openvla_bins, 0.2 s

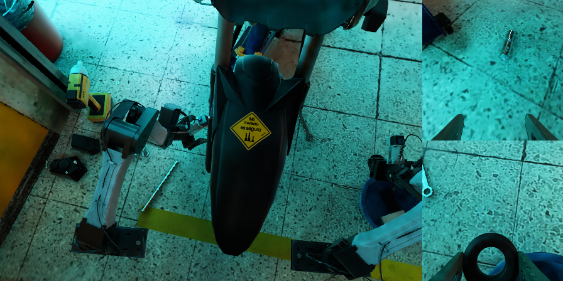R 573 75 1014, 4 -26 97, 100 5 -3, 59. L -32 -30 1141, 73 -2 69, 30 91 -30, 70. Camera 1165, -3 -28 -96

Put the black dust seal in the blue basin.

135 145 123 128 127 124 51 128 128 128 128 128 128 193
